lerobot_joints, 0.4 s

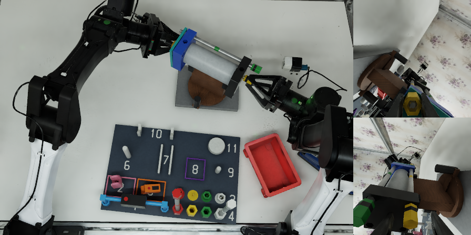R joints -11 119 37 79 -71 80, 395 -223 120, 51 86 0, 13 -7 -99, 48. L joints -19 148 127 -31 62 -75, 508 -28 125, 0 -93 -36, 52 -31 80, 21. Camera -23 -23 990, 34 0 -94, 1 -100 1
{"right_j1.pos": -11.1, "right_j2.pos": 119.2, "right_j3.pos": 37.5, "right_j4.pos": 79.5, "right_j5.pos": -71.2, "right_j6.pos": 80.3, "right_grip.pos": 53, "left_j1.pos": -18.7, "left_j2.pos": 147.5, "left_j3.pos": 127.3, "left_j4.pos": -30.8, "left_j5.pos": 61.8, "left_j6.pos": -74.9, "left_grip.pos": 23}

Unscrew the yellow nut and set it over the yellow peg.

{"right_j1.pos": -11.0, "right_j2.pos": 119.6, "right_j3.pos": 37.7, "right_j4.pos": 80.5, "right_j5.pos": -71.1, "right_j6.pos": 81.3, "right_grip.pos": 0, "left_j1.pos": -18.7, "left_j2.pos": 147.5, "left_j3.pos": 127.4, "left_j4.pos": -30.8, "left_j5.pos": 61.9, "left_j6.pos": -74.9, "left_grip.pos": 0}
